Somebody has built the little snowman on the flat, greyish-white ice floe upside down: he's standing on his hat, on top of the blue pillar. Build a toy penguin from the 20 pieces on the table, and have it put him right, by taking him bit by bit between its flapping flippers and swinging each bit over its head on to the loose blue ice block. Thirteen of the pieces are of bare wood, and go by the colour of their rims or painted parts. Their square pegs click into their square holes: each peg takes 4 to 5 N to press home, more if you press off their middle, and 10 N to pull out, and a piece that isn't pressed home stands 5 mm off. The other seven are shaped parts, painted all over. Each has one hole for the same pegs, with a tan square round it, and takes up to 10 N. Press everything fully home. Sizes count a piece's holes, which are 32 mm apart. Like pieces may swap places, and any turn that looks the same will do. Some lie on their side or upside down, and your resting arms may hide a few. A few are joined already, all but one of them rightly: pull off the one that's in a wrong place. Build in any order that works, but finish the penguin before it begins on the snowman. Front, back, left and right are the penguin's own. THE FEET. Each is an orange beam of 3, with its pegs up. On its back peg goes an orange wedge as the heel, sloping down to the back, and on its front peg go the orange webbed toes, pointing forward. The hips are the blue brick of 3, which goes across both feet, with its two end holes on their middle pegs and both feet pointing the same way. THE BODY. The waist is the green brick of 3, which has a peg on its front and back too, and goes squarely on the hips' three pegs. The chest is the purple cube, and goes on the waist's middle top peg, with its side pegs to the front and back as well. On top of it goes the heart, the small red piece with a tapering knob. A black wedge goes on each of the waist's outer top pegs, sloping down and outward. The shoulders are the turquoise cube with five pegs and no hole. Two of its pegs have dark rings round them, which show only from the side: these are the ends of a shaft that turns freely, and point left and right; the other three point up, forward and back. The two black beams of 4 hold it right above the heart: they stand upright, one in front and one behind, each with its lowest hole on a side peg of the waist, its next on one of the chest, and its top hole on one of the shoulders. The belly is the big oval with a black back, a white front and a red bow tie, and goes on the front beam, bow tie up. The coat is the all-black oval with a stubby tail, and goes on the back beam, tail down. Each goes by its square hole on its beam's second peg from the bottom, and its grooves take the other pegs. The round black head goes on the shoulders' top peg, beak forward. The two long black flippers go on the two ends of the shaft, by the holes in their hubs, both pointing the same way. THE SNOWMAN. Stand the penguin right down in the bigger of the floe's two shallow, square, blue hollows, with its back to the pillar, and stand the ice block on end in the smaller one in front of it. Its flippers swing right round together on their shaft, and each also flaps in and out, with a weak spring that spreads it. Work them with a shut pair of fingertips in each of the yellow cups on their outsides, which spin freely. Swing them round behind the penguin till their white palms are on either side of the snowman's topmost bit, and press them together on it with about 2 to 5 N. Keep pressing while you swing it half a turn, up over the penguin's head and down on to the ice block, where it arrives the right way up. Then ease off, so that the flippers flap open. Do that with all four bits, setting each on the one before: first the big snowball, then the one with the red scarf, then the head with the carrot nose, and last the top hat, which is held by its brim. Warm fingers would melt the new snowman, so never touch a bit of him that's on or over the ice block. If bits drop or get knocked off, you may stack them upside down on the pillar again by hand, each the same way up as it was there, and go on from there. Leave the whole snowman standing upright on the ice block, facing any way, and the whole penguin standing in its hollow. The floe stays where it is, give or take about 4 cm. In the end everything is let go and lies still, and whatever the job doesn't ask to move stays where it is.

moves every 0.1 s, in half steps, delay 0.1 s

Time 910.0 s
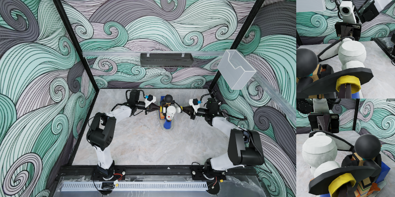C548 R555666375407515534534494594000 L518664373599516496496502400000

R501484502506502498500
R501484502507502499500
R501484502507502499500
R501484502506502498500
R501484502506502498500
R501484502506502498500
R501484502
R501484502
R501484502
R503478500507502499500
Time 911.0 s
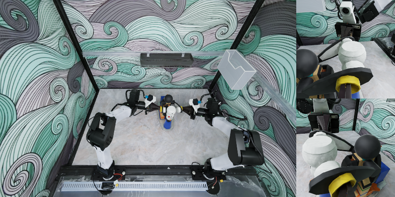C548 R555666375407515534534493594000 L518664373599516496496503400000

R503472500509504498500
R501476502507502499500
R501484502
R501496502
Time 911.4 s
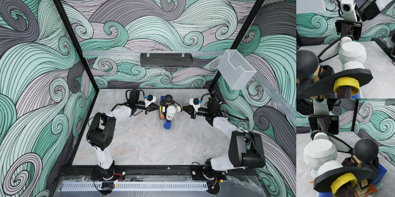C548 R555663375408515536535491593000 L518664373599516497496504400000

R501504502498500501500
R501504502
R500504500
R500504500
R501504502
R501504502
R500504500
R501504502
R500504500
R500504500
R501504502
R501504502
R500504500
R500504500
R500504500
R494504500 L504502499
R490504498500498500500 L510502496501498502500
R486504496 L513504497
